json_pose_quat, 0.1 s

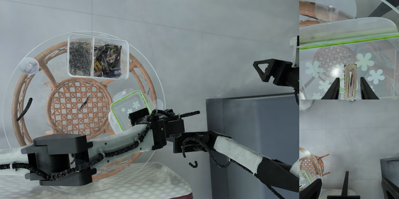R 274 -445 413, 47 0 -88, 0 -100 0, 94. L 90 -133 119, 8 -22 -97, -93 -37 1, 33. Camera 142 202 898, 3 -44 -90, 1 -90 44
{"right": {"position": [0.274, -0.445, 0.413], "rotation": [0.001, -0.971, 0.002, -0.240], "gripper": 0.094}, "left": {"position": [0.090, -0.133, 0.119], "rotation": [0.069, 0.821, -0.558, 0.096], "gripper": 0.033}}

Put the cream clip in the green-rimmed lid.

{"left": {"position": [0.090, -0.133, 0.122], "rotation": [0.065, 0.823, -0.556, 0.099], "gripper": 0.035}}
